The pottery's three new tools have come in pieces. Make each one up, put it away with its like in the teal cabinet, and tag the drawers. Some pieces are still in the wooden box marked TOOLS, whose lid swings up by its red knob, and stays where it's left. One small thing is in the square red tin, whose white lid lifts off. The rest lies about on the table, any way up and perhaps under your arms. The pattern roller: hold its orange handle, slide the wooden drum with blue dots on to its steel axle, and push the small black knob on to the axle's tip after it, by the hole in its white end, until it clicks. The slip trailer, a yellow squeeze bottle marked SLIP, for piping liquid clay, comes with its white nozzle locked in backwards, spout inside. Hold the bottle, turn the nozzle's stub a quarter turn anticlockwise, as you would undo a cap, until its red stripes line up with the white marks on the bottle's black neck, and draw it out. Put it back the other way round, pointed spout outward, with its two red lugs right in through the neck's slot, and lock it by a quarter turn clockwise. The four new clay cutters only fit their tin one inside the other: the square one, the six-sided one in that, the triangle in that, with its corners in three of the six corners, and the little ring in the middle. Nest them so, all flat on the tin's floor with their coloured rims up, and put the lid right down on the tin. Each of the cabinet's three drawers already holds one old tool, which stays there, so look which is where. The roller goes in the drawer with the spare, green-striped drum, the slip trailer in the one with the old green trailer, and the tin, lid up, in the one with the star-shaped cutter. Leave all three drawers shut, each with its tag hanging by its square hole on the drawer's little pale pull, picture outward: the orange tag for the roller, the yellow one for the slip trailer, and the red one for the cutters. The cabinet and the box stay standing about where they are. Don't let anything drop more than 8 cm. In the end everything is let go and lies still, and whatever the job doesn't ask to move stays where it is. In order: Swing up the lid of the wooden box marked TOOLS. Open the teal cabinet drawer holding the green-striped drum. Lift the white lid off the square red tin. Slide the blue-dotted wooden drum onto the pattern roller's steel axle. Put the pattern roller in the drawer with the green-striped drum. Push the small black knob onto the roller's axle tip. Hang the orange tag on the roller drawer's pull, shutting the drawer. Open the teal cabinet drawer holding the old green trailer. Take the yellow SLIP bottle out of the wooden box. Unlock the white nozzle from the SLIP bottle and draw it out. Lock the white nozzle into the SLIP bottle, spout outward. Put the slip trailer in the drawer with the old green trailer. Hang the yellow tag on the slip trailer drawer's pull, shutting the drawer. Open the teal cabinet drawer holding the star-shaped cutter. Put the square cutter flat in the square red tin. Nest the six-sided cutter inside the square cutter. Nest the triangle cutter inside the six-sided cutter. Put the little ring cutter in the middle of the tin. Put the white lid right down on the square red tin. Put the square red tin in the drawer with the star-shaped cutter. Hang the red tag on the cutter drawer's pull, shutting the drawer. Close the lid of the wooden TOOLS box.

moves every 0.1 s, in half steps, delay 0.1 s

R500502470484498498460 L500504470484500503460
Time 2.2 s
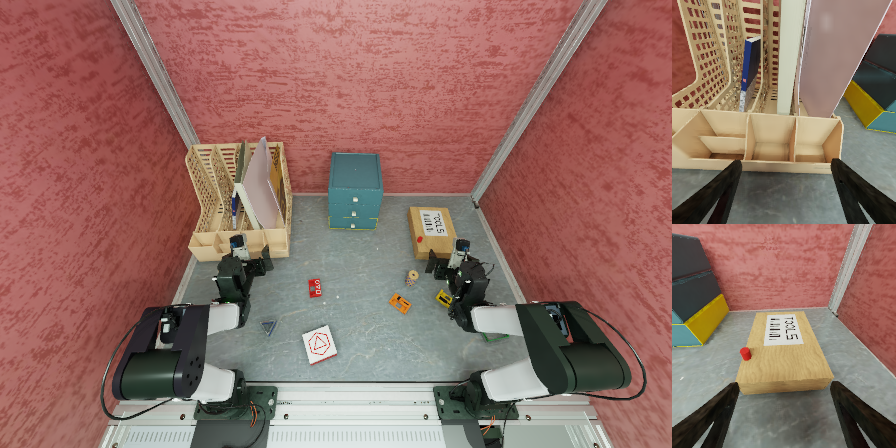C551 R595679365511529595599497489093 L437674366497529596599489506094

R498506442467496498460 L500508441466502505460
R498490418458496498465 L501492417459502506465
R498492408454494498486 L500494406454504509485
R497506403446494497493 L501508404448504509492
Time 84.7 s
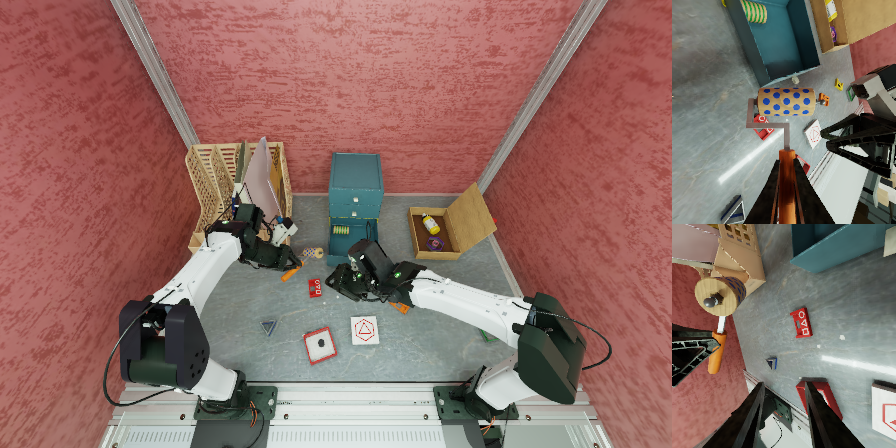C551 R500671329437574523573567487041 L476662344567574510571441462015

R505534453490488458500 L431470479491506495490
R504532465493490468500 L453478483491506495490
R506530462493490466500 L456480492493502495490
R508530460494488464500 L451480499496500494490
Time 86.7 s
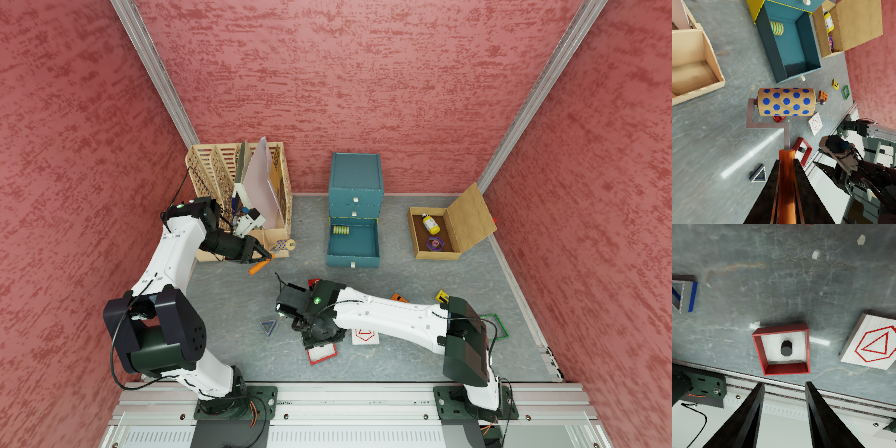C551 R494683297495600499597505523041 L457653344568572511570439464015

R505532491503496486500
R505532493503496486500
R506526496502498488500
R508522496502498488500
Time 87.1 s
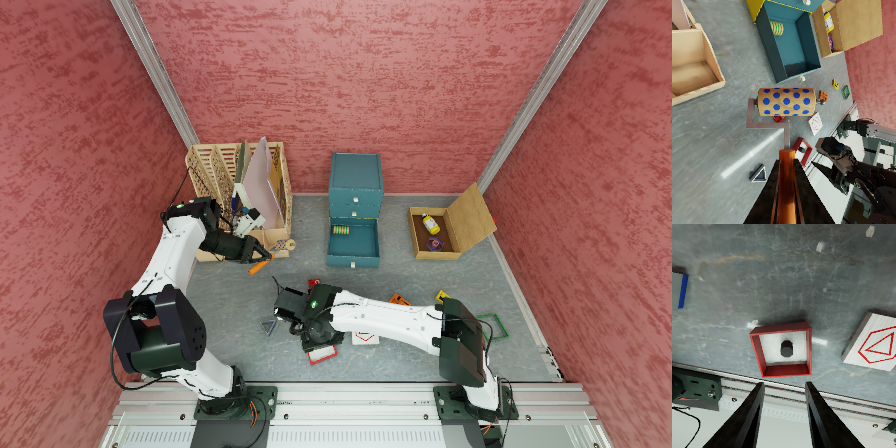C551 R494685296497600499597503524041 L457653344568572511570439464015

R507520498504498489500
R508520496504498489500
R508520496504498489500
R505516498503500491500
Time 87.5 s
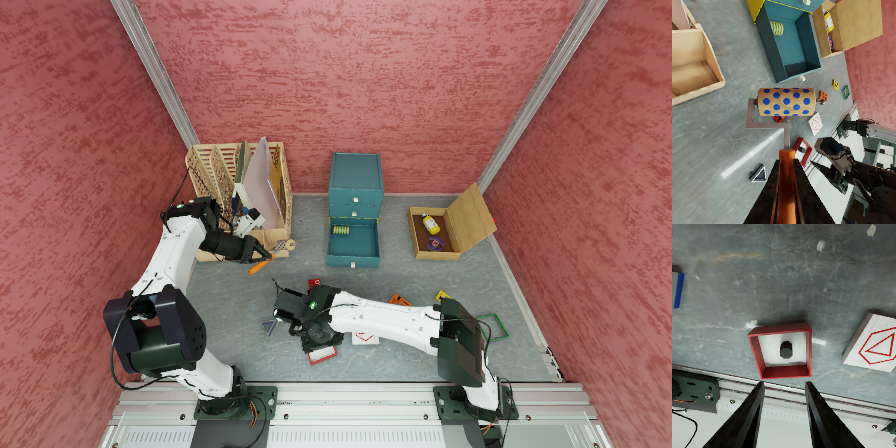C551 R494686296498600500597502525041 L457653344568572511570439464015

R504508499502500494500
R503500503
R504494501
R502496501
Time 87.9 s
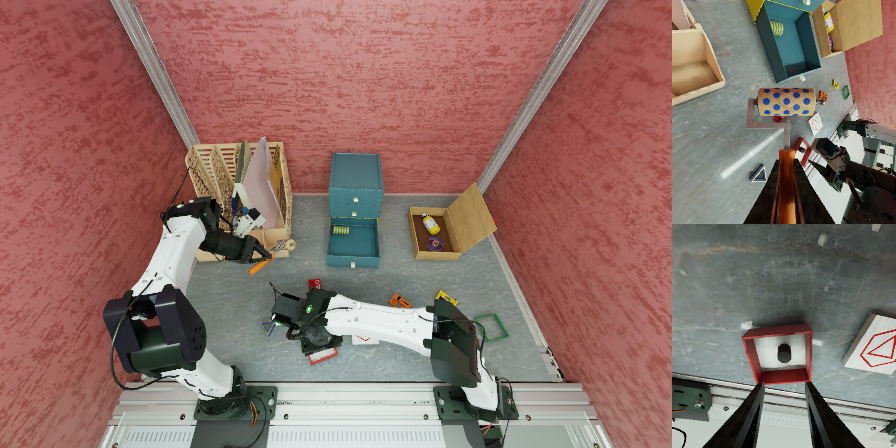C551 R495688296501600501597499526041 L457653344568572511570439464015

hold
hold
hold
hold
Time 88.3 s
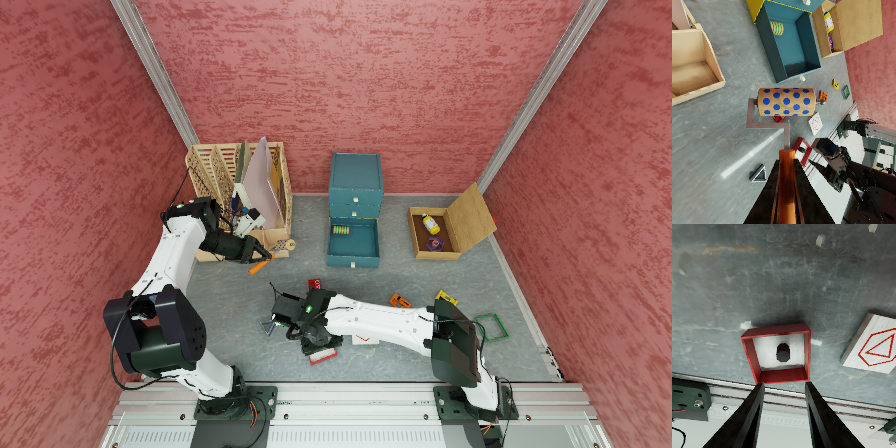C551 R495688296502600501597498526041 L457653344568572511570439464015

R494516504499498502500
R488530509501496504500
R488532509501494504500
R495542509
R499546508
R502546507499496497500
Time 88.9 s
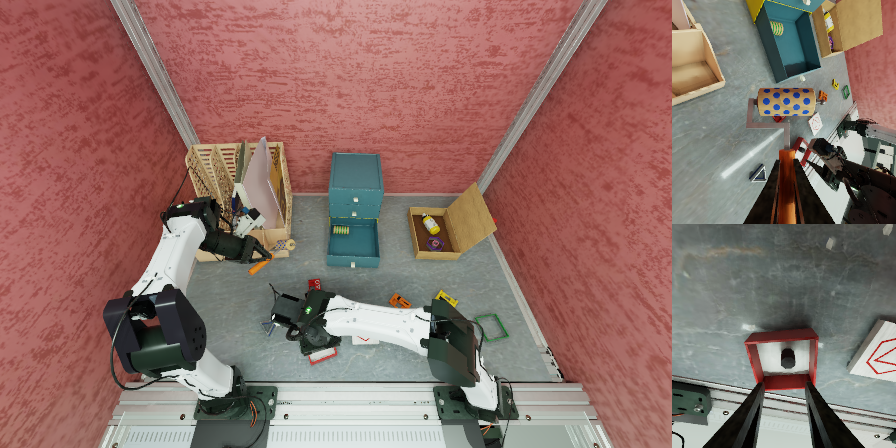C551 R494690296500600502596500528041 L457653344568572511570439464015

R500540506
R500536506
R502532507
R504532508
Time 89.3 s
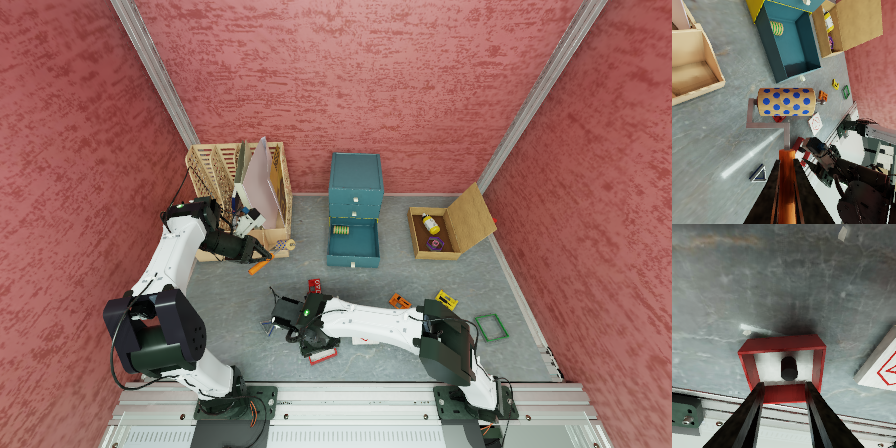C551 R493694296501600501596499529041 L457653344568572511570439464015

R505536508
R505536508
R506530507
R504524506
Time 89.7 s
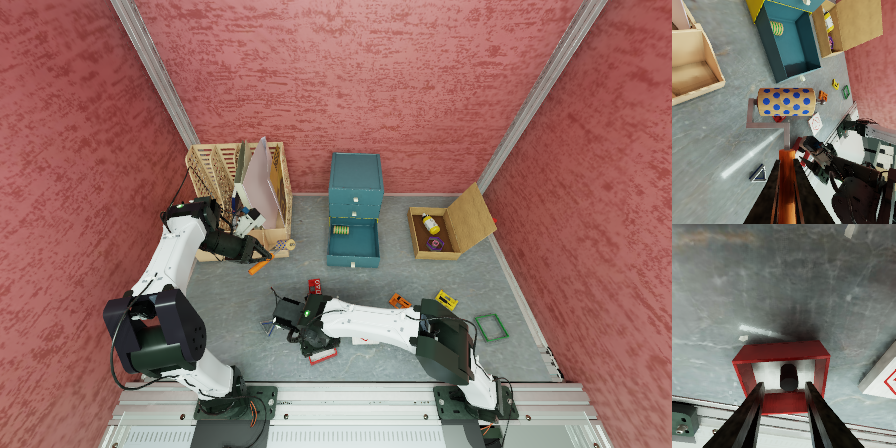C551 R493697297501600501596499529041 L457653344568572511570439464015

R505520504
R505518504
R505518504
R508518503
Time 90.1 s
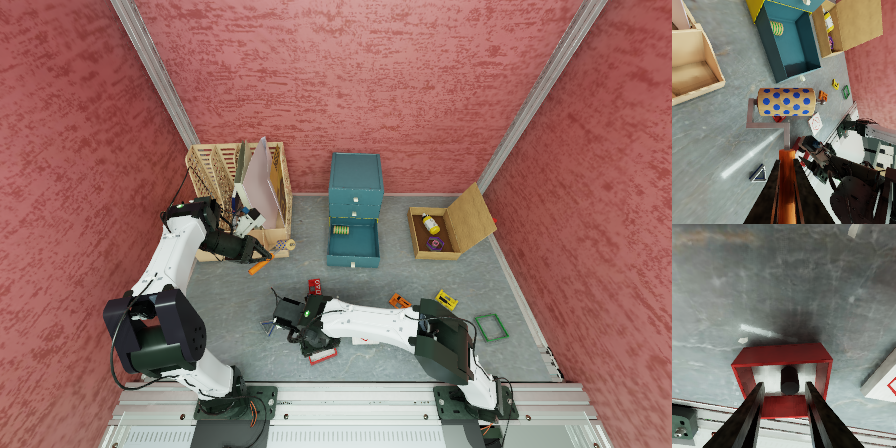C551 R493698297500600501596499529041 L457653344568572512570439464015

R506516502
R504510501
hold
hold
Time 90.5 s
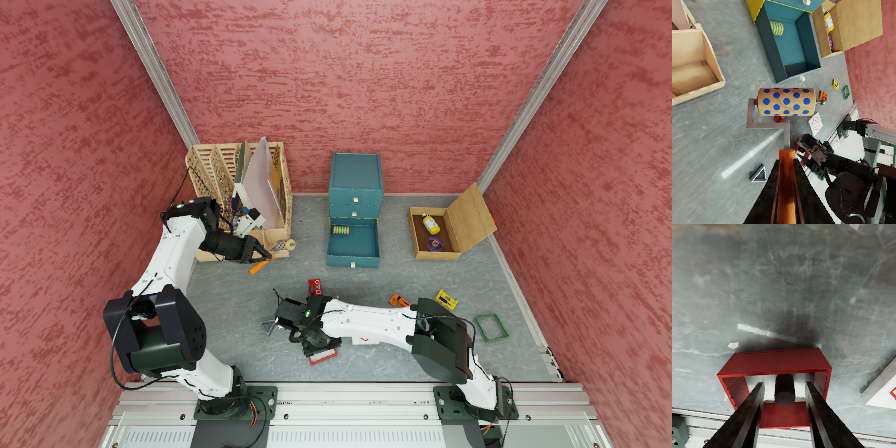C551 R494700297501600501596498529041 L457653344568572511570439464015

hold
hold
hold
R501498498499500497460
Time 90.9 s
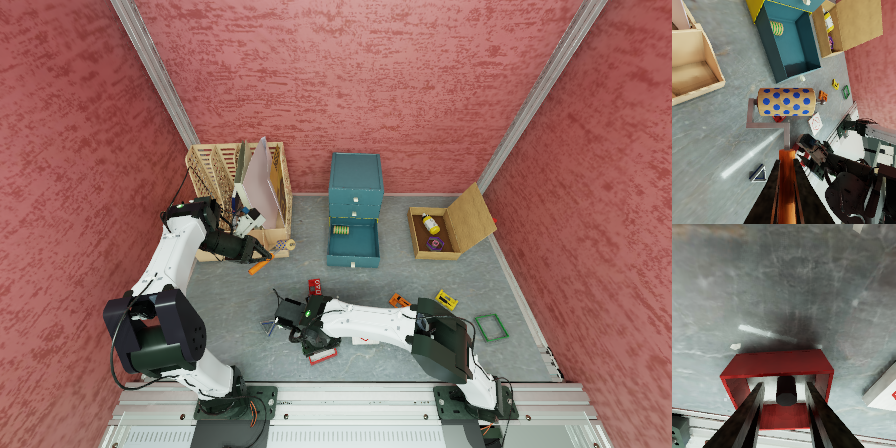C551 R494700297501600501596499529041 L457653344568572512570439464015

R501498498499500497460
R500498500498500499482
R500498500498500499484
R500498500498500499484
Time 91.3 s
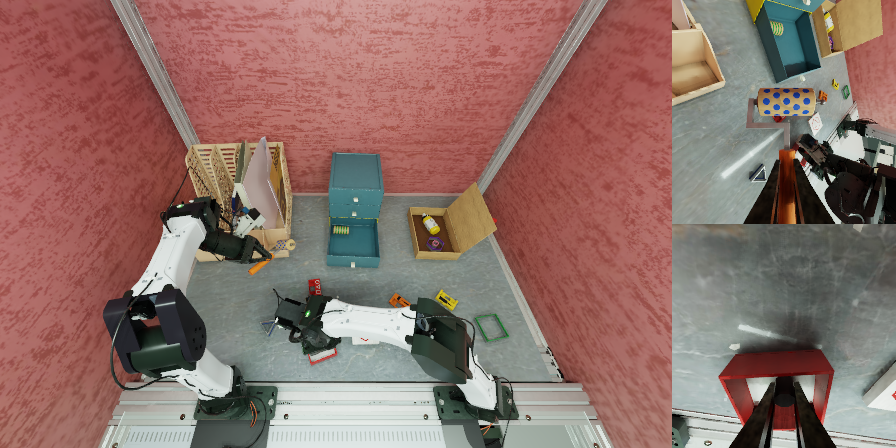C551 R494700297501600501596499530017 L457653344568572511570439464015

R500498500498500499484
hold
hold
hold
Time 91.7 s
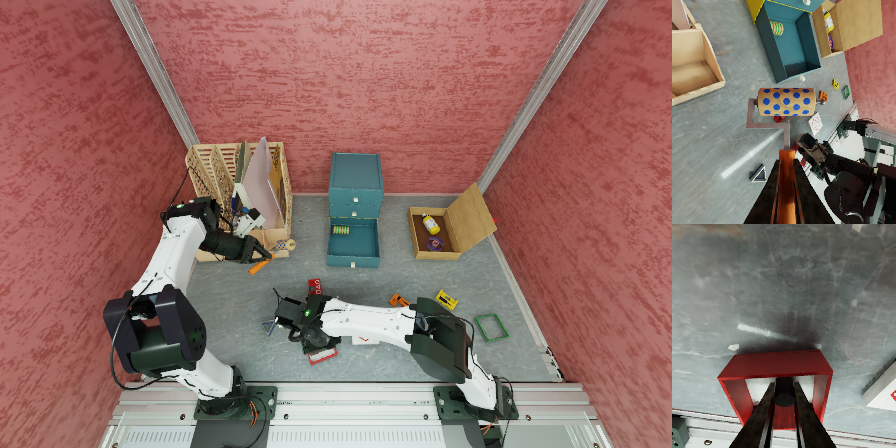C551 R494700298502600501596498529017 L457653344568572511570439464015

hold
R496498499
R496498499
hold
hold
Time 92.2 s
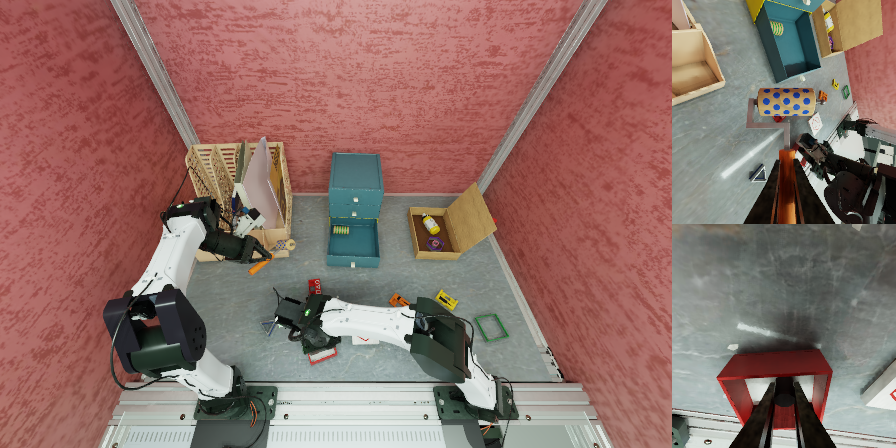C551 R494700297502600500596498529017 L457653344568572512570439464015

hold
R510470495499500496490 L507510492500488500490
R521444490497500490490 L514520484501476498490
R522444491497500490490 L515520482499476497490
R512430496498502499490 L521522472498474495490
R504420499498504506490 L525528467498472493490
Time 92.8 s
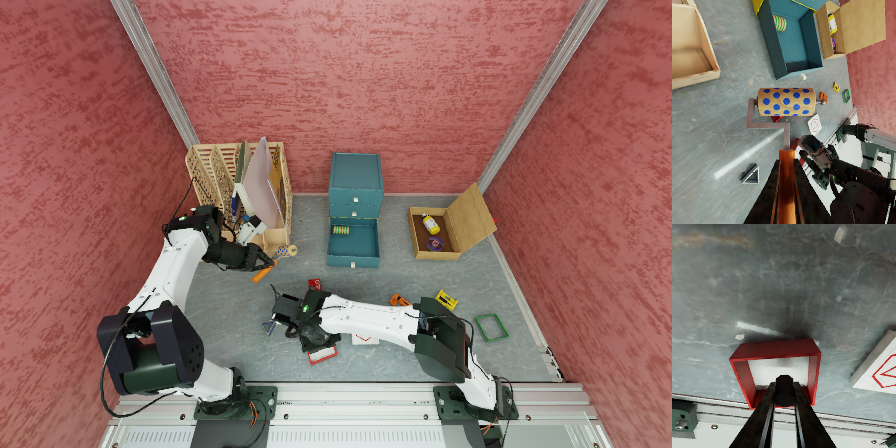C551 R495695297504600499595496529017 L459656340568572516573438470015

R495414502500504513490 L527536456495474492490
R486414514500510523490 L530530453493472489490
R487422523499514532490 L530528458496472488490
R486430527498516533490 L528532457494474487490
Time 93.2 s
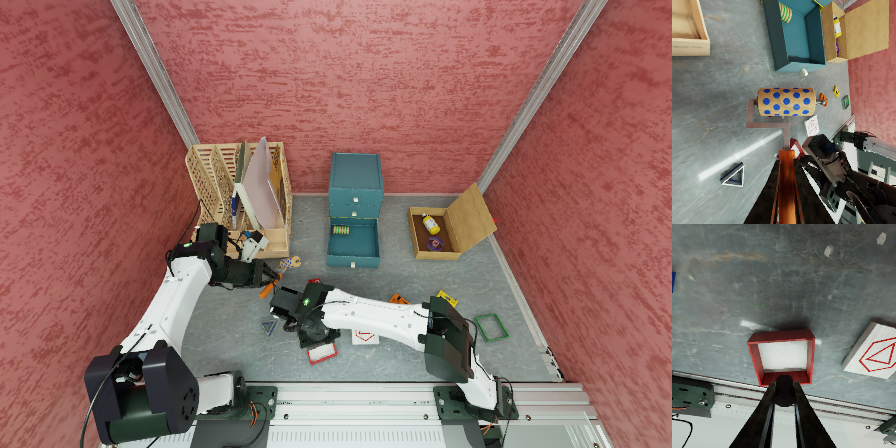C551 R493686298500600498596501528017 L464661331568571521574436480015

R486436531497516537490 L530532453494476487490
R486444531496518539490 L530532453495478485490
R486448531498518542490 L532536448493480485490
R486442538498520546490 L531536443493482485490
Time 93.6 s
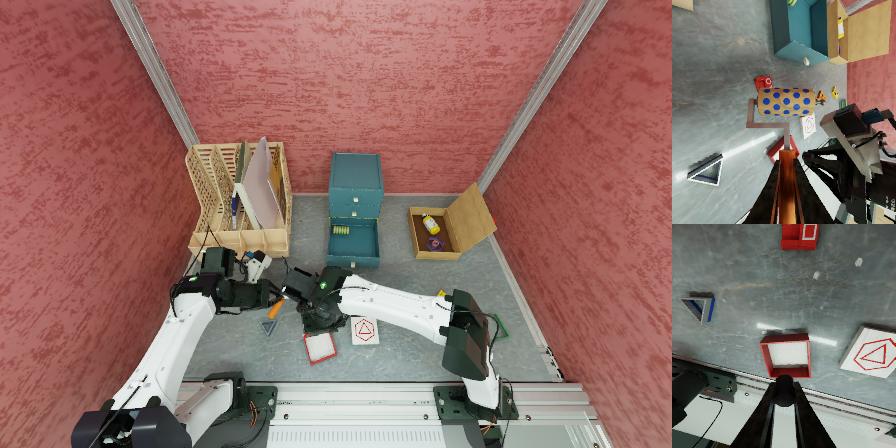C551 R493680303486599496597514520017 L469667320568568525572432489015

R482434543499520551490 L531536443495484485490
R481440534501516545490 L522526463496488488490
R480438537502516548490 L510514489496490492490
R482436538501516549490 L502504511499492496490
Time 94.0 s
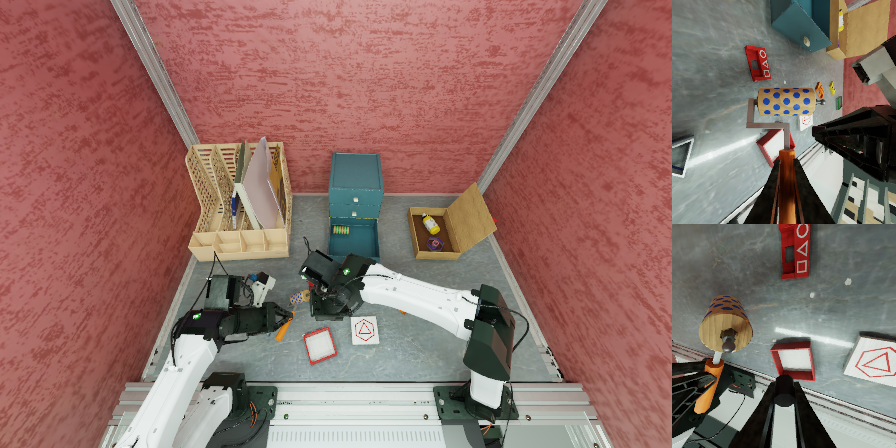C551 R494675310469595496595531509017 L473671309571565527569428494015

R483428545502516554490 L502506513499494496490
R484422550505516555490 L500506511
R483430541506512547490 L501506509
R483438534508510543490 L502508507
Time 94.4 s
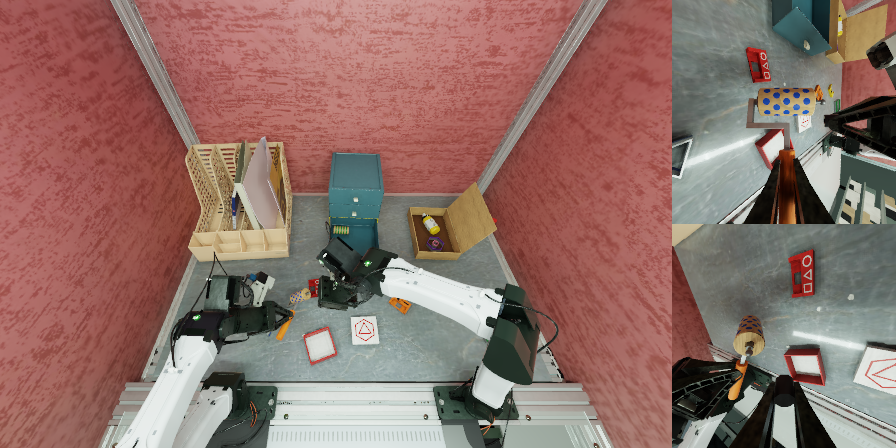C551 R494669316452588499588548501017 L473671310571565528568427496015

R486446531507510539490 L502506505
R490452528507510534490 L501502504
R490452522506506530490
R482460519507504526490
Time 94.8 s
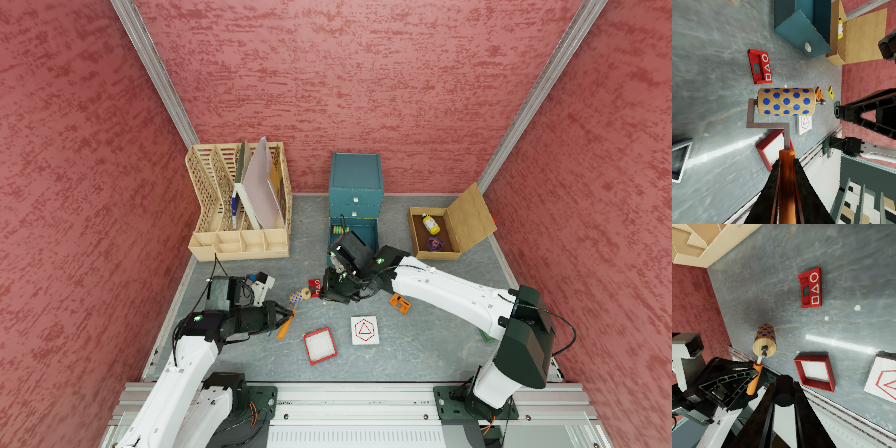C551 R494667320442582502582558496017 L473672311571564529568427496015

R479470511507502522490
R478478507506502519490
R479484510506502517490
R479488510505502515490
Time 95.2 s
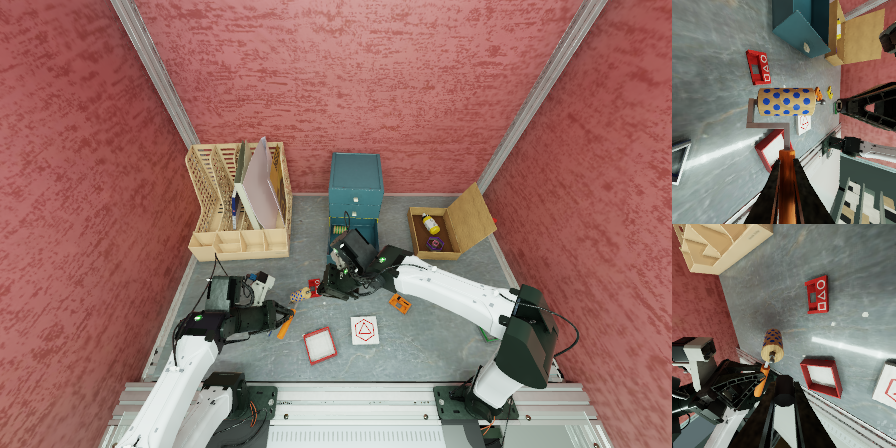C551 R493666322438578503578562495017 L473672311571564529567426496015

R479492510505504515490
R482492508504502512490
R487494506502502511490
R487494506503502510490
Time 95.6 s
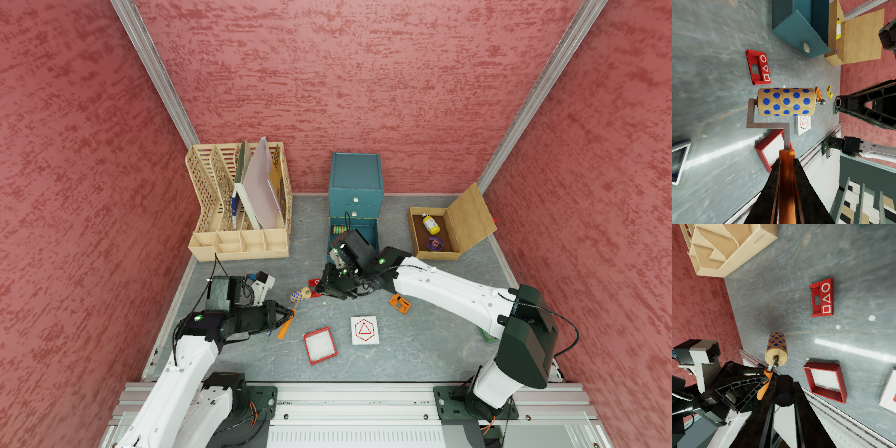C551 R492666323436577505577564495017 L473672311572564529567426496015

R488494504503502510490
R490494503504500508490
R492496504504500508490
R492494504502500507490
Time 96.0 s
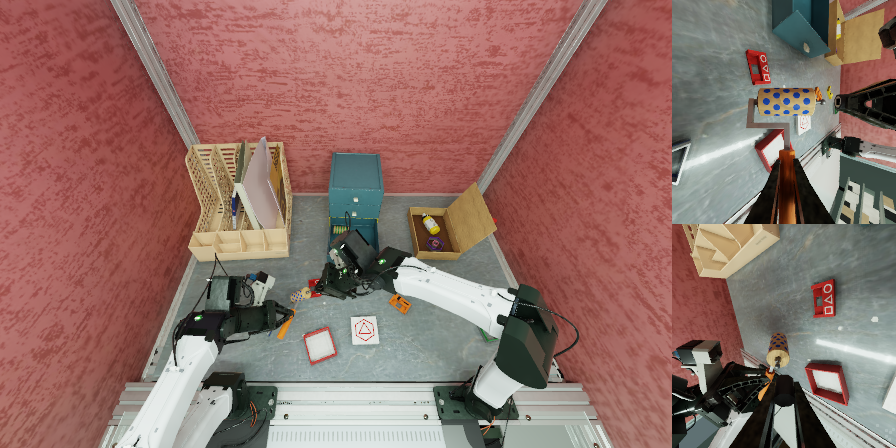C551 R491666324435576505576565495017 L473672311572564529567426496015

R493492502502500507490
R495490502
R498494499
R500494500
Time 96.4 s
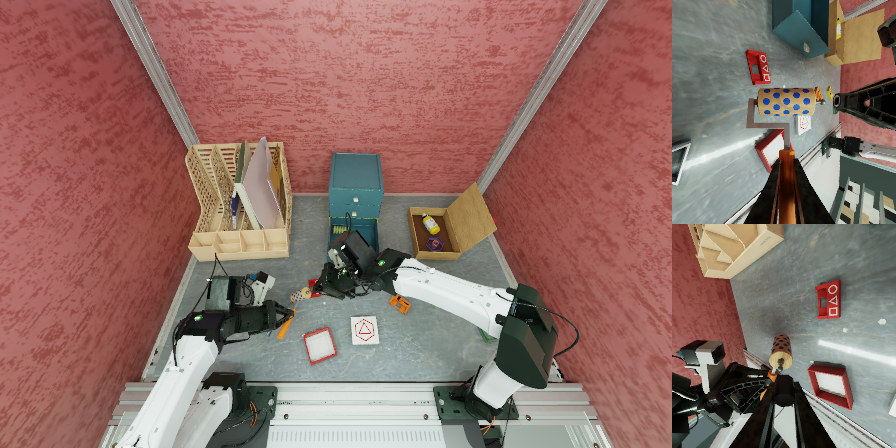C551 R490666324433574506574567496017 L473672311572564529567426496015

R501496498
R503496499
R503496499
R503496499
R501494498
R501494498
R500494500
R502494501
R496498499
R491500497500498500490
R486504497499496502490
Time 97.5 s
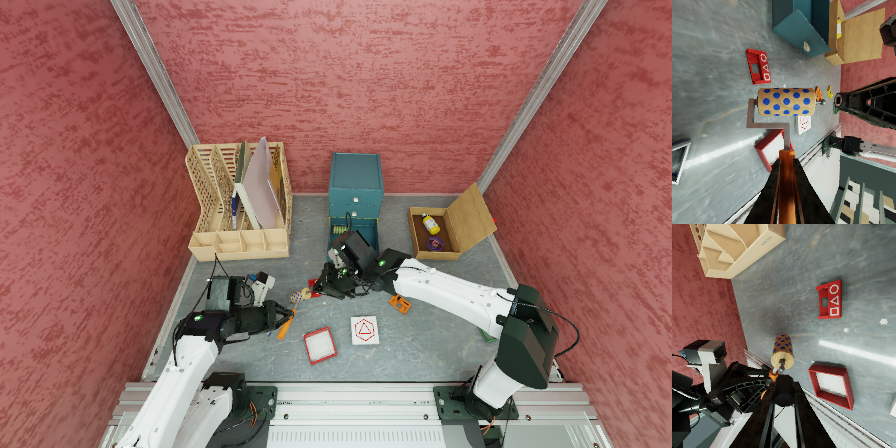C551 R490666324433574505574567496017 L473672311572564529567426496015

R484508498
R479512499
R481512499
R484514498
R485516499
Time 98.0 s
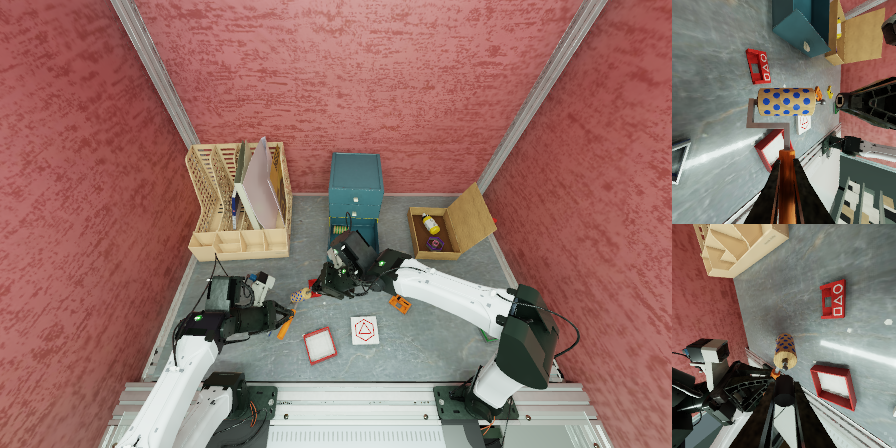C551 R489665324432573505573568496017 L473672311572564529567426496015

R485516499
R487518500
R488518498
R489516500
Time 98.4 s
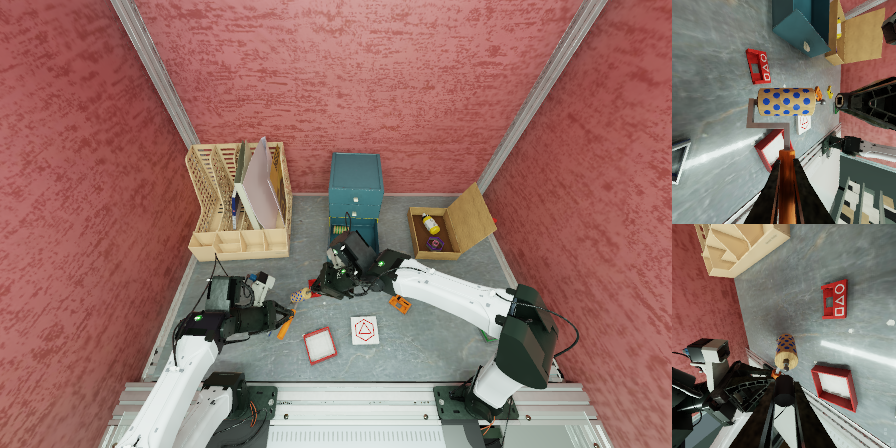C551 R489665324432573505573569497017 L473672311572564529567426496015

R492510499
R495500502
R497494503
R497492503
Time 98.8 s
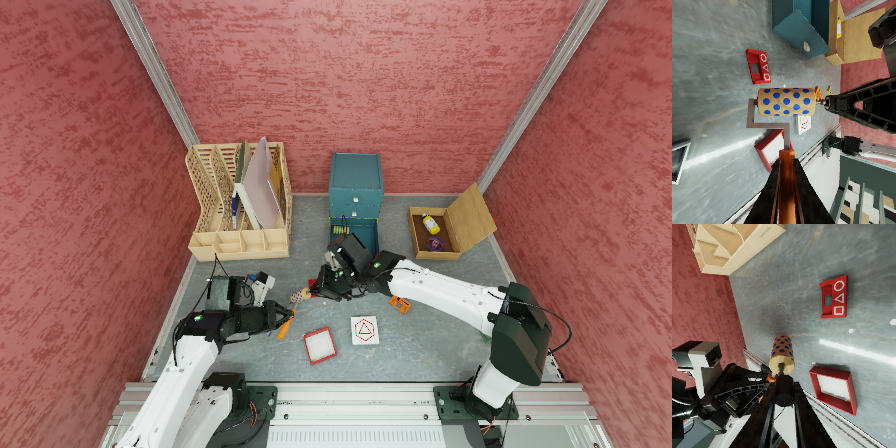C551 R488668323433574504574568496017 L473672311572564529567426496015

R497496501
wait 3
R498502499
R497502501
R496504501
R496506501
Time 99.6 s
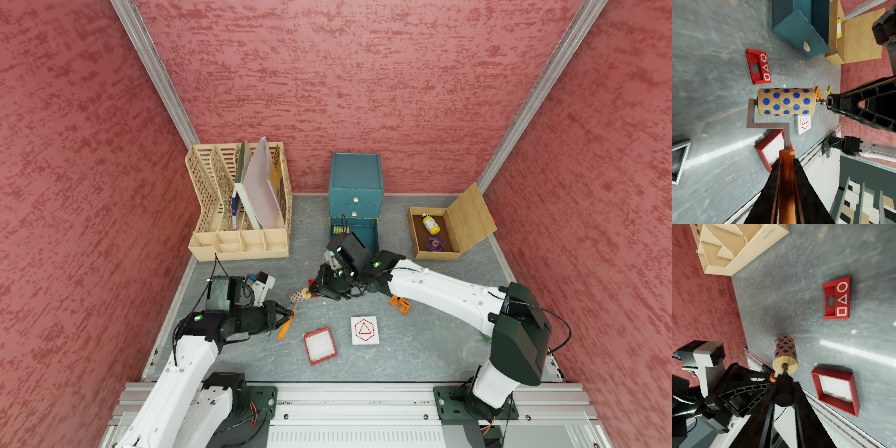C551 R487667323432573504573568497017 L473672311572564529567426496015

R496506501
R496508501
R493510502
R491512501
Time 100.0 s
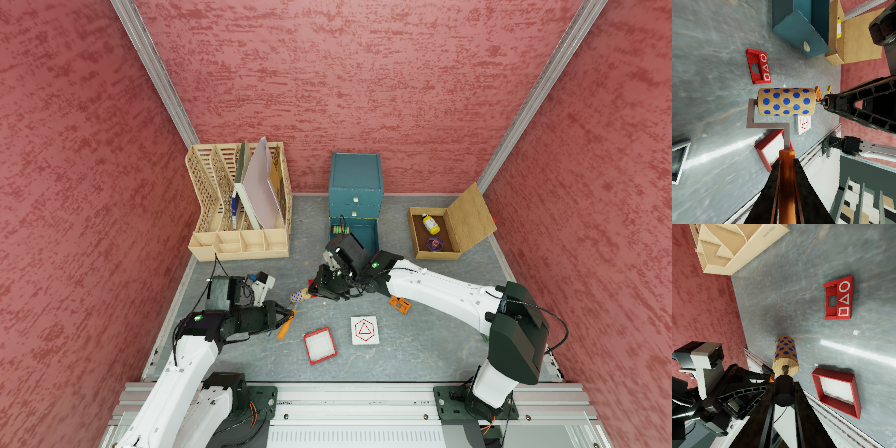C551 R486668323432573504573568497017 L473672311572564529567426496015

R489514500
R487512502
R487514502
R487514502
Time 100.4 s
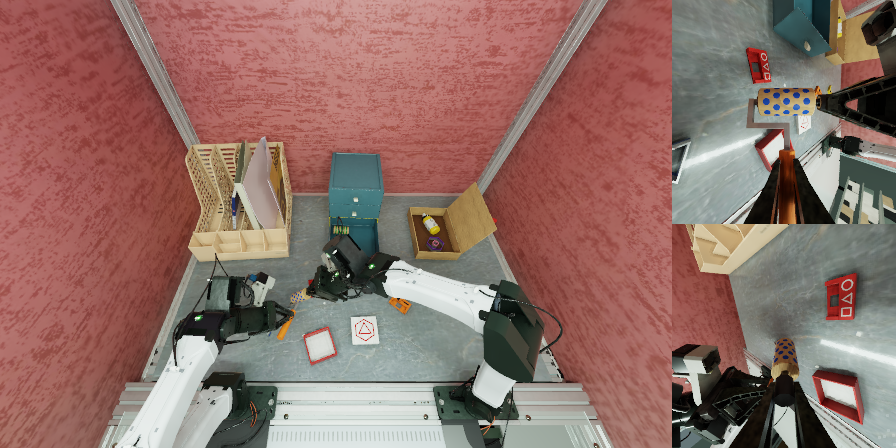C551 R485670323432573503573568496017 L473672311572564528567426496015

R490510503
R495506502
R497502501
hold
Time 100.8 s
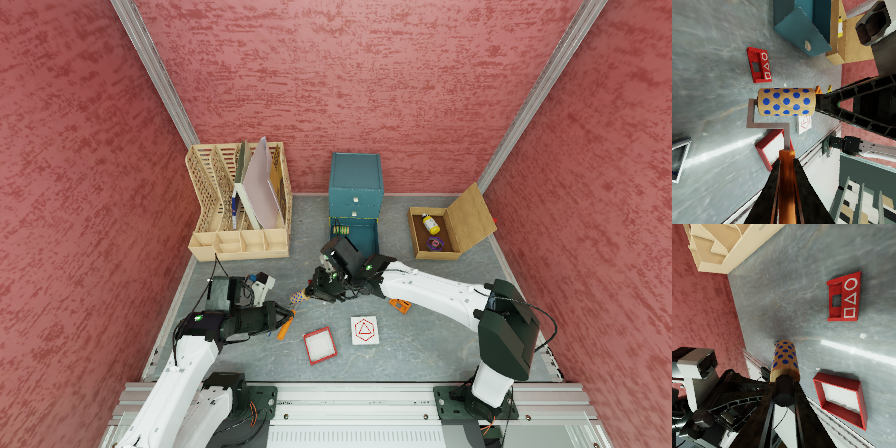C551 R484671323432573503573568496017 L473672310571564528568426496015

hold
hold
hold
hold
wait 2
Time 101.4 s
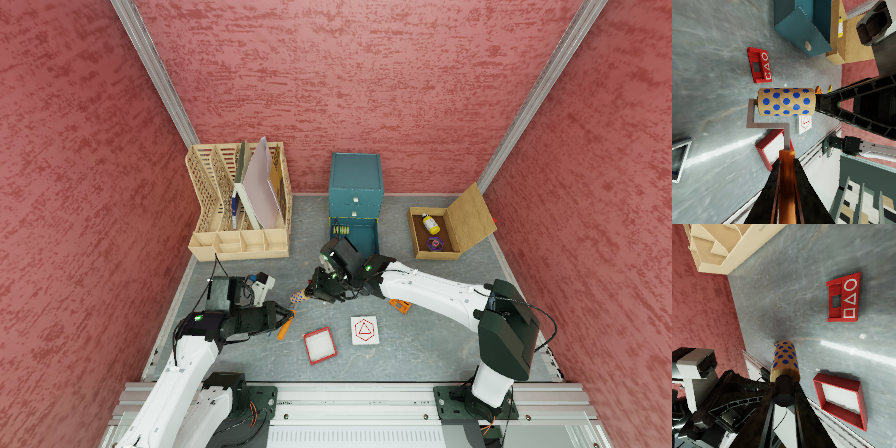C551 R484671323432573504573568496017 L473672310571564528568426496015

R499500502
R500498500
R500498500500500500519
R500500500500500500519
R500500500500500500516
R506502500
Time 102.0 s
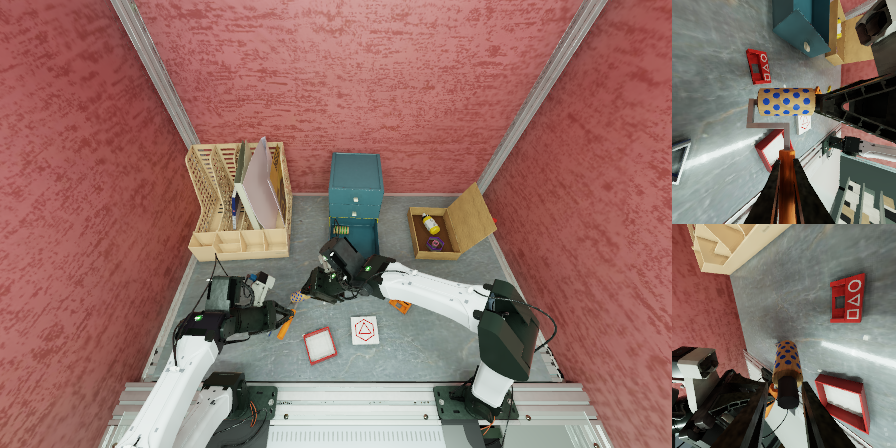C551 R483671323431573505573569497034 L473672311572564529567426496015

R510504502
R510504502
R526492499
R542478496498500495500
R551460493
R558442493501500498500
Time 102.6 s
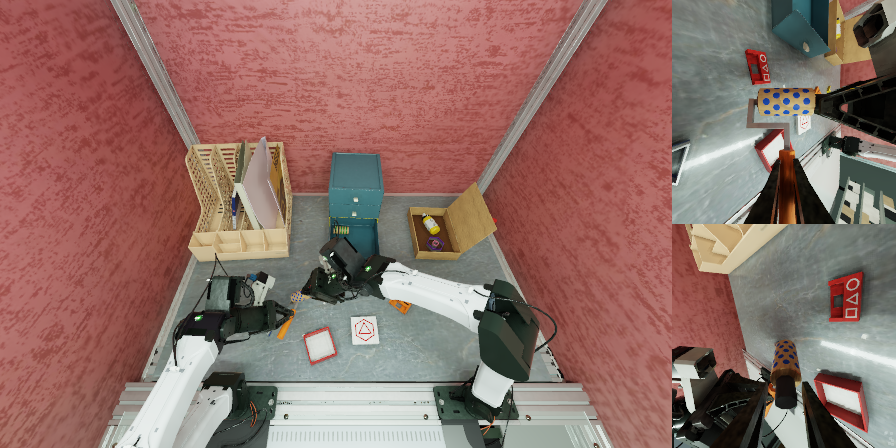C551 R484671323433574504574568496034 L473672311572563529567426495015

R544446491
R528462489
R517482487
R515492488
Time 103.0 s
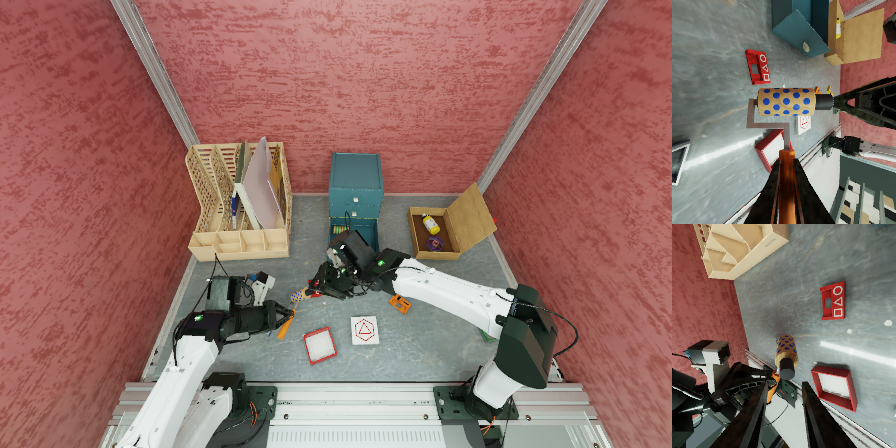C551 R489665324432573506573568496034 L473672311572563529567426495015

R512490490
R510488489
R510488491
R508490495
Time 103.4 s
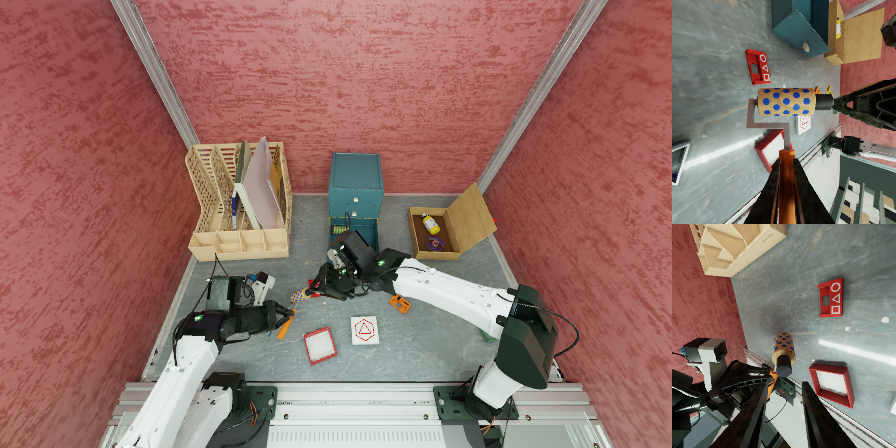C551 R490665323433574505574567496034 L473672311572564529567426496015

R505494498
R504502499
R503506499
R502506501
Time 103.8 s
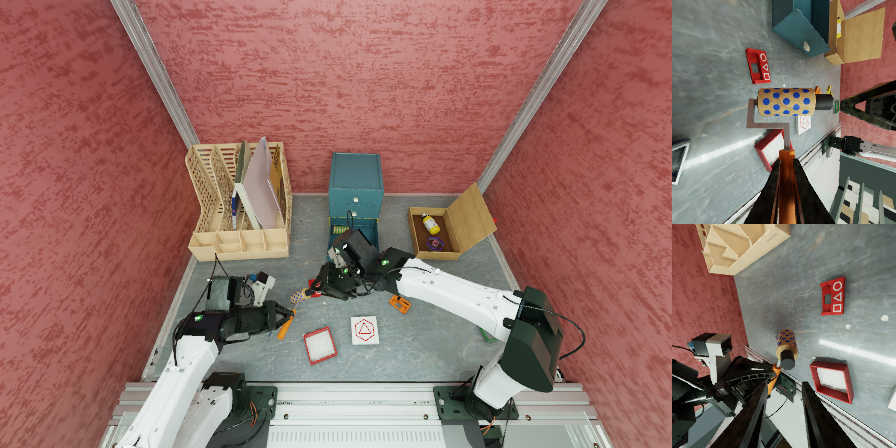C551 R490663322432573505573568497034 L473672311572564528567426496015

hold
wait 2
R529498502510504495500 L506498519512506507490
R559498502519506490500 L512496536524512511490
R565494503523508489500 L513494545527514512490
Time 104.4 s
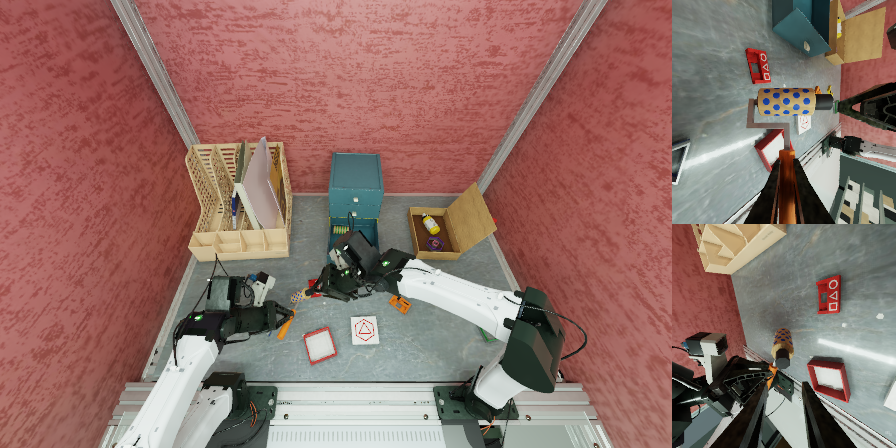C551 R493664321434575505575567498034 L474672311572564528568427495015

R573484505526508488500 L514490554532516512490
R577488505525510484500 L517488557536518513490
R589496501525510479500 L521488559538520514490
R570500502519508483500 L514490548532516512490
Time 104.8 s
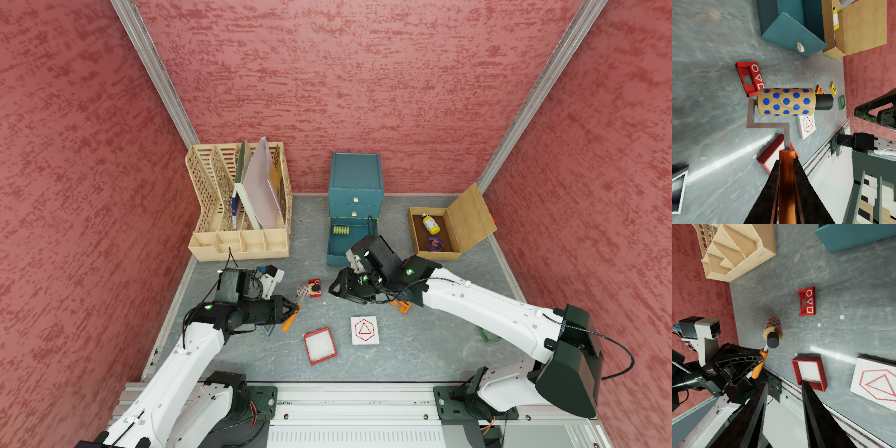C551 R504662320437576515577563502034 L477673316571565527570431482015

R570500500518508481500 L514488548532516512490
R577502500518508479500 L518490549532518512490
R591502495519510477500 L523492553531522514490
R571500498515508482500 L516492544526516510490
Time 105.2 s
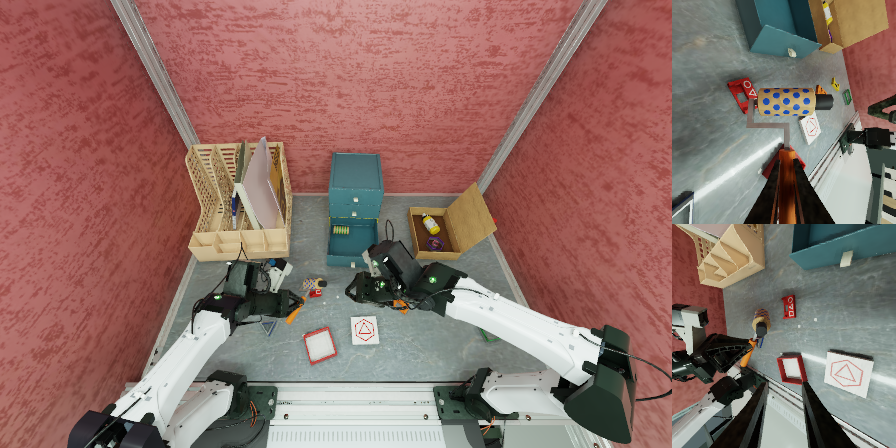C551 R516660319443579523581558506034 L480673321571566526571437468015

R571498498514508480500 L515490546528516510490
R576502496513506477500 L520490545530518511490
R595504492514508473500 L524492551531522514490
R574502495512506479500 L516494542526516510490
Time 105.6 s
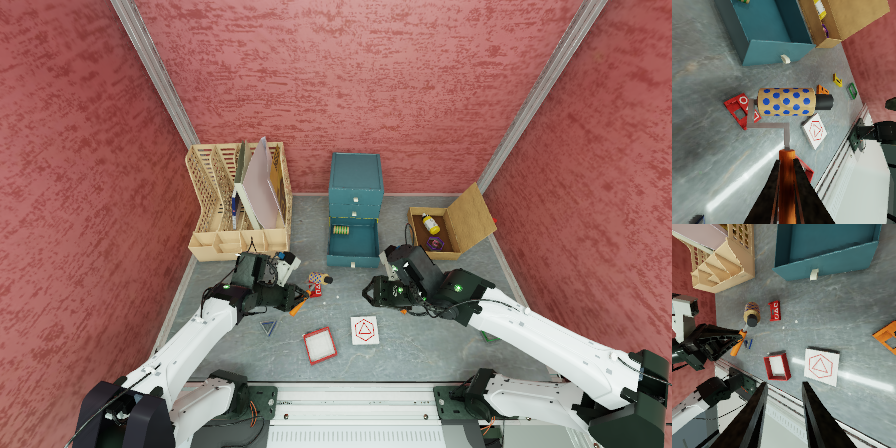C551 R527658317449580530585552507034 L483673326570567525570443456015

R572500495513506477500 L516494544528516510490
R577504494510506474500 L520494545528518510490
R593506489511506470500 L526494552532522512490
R602500488512506468500 L527492555534524512490
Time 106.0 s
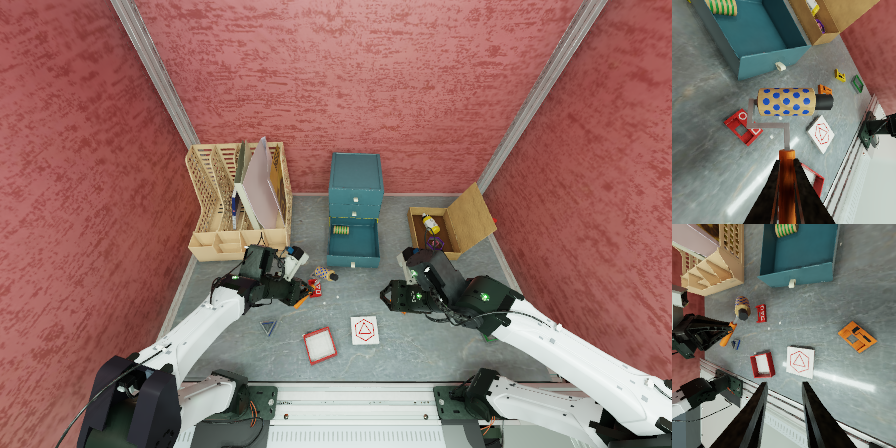C551 R538656316456582536589545509034 L486673330569568524567451445015

R603498487512504468500 L527492555534524512490
R598500487510504467500 L527494555534524512490
R599502485507502464500 L526494556534524512490
R602502484505500463500 L527496555534526512490
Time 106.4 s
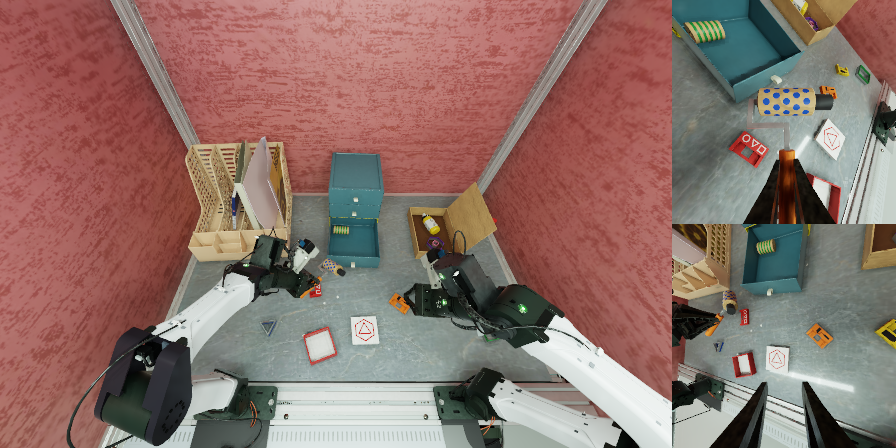C551 R552653314465583543593535509034 L490673337569569524562461432016

R595502484504500465500 L526496552532524512490
R595494486503498467500 L528496553534526512490
R593488485503496467500 L528498553534526512490
R588486487503496469500 L526498552532524512490
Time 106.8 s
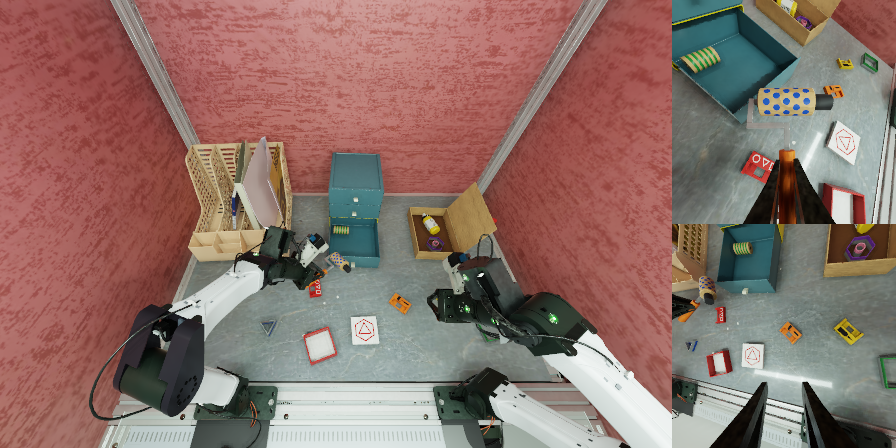C551 R567653312477586546597521508034 L494673343568569523554473420016

R585480489504496472500 L526498552532524512490
R586476491504496472500 L528498553532526512490
R581476494503498475500 L526498550530524511490
R577474494502502477500 L529500553531526514490
